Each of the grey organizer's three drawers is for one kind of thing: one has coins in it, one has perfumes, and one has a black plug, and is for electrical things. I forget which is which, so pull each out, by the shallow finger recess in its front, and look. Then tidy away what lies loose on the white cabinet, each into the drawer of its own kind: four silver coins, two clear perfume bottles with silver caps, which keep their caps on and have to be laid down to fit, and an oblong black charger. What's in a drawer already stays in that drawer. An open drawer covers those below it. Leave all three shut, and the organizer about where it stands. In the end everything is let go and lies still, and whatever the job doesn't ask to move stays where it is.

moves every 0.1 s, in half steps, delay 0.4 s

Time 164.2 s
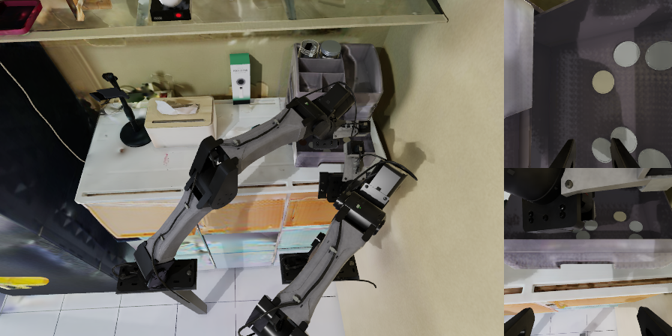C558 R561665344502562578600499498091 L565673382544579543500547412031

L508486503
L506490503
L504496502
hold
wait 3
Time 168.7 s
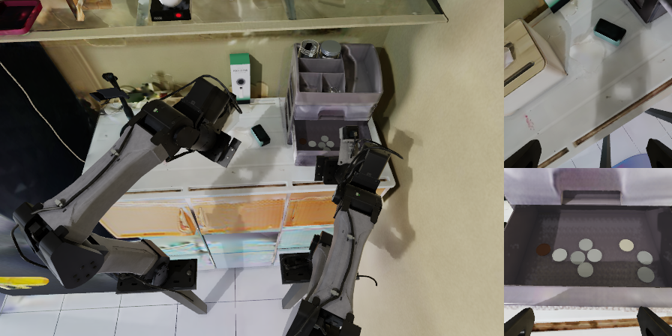C558 R560666360500554584600500500091 L479646357513585552588514455091

R505498565524504498500 L390520438484458498500
R505490567526504497500 L392522437482458496500
R505490565526504497500 L402520438482460496500
R505486565528504497500 L404522436483462494500
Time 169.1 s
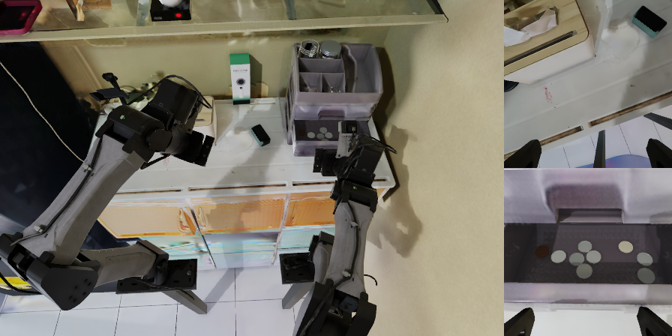C558 R561668368499549587600501500091 L462645354504585552596511475091

R505486567528504497500 L406522432483462494500
R504486563528504497500 L414522433483466494500
R503484553526504497500 L421522431483470494500
R502484542524504496500 L428520434483476494500
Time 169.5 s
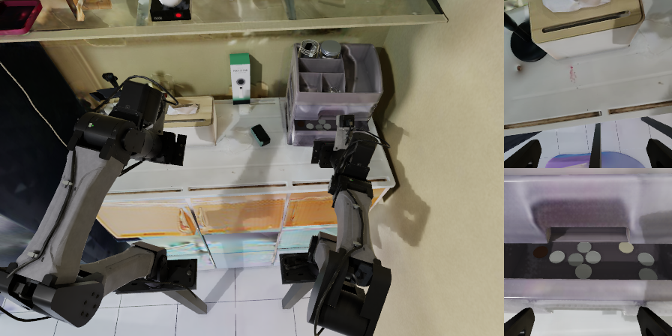C558 R561669377499542591600501500091 L447645350496587550600507496091

R500484534522506498500 L436518439484480494500
R499488528518504498500 L452516443486486495500
R498492518514504499500 L475512453490494495500
R499494510510504499500 L482510458490498497500
